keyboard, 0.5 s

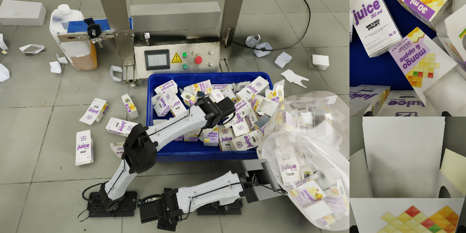R -7 837 49, -6 100 0, 15 1 99, 94. L 108 730 396, -12 88 46, 99 11 5, 63. Camera 875, 2 87 49, 100 -2 0

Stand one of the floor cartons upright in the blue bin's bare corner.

L> a1 w1 x2
